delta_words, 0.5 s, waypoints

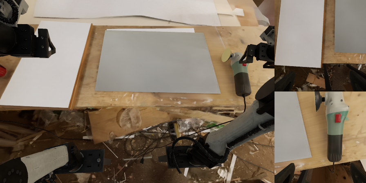R 484 443 358, 3 96 27, 98 3 -20, 94. L -280 297 278, -3 86 50, 100 2 2, 94. Camera 608, 2 89 45, 100 -2 0

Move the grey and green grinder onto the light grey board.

R right 53 down 46 away 21 tipnear 2 cw 2 tipright 1
